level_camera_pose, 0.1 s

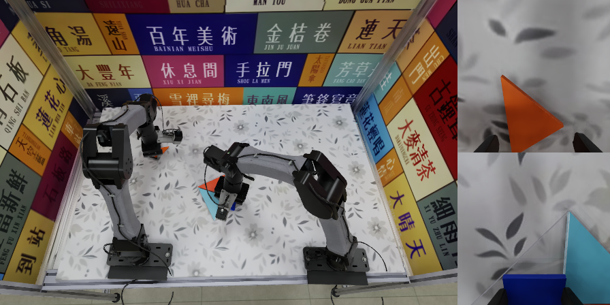R 11 868 312, -8 97 -23, -95 -1 32, 47. L -273 877 524, 0 100 2, 21 1 -98, 64. Camera 906, 1 86 51, 100 -1 0
R503717328492597477405499532047 L432719381500600502521501402064

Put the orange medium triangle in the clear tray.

R503720328492597478405500531041 L432721381500600501521501402064
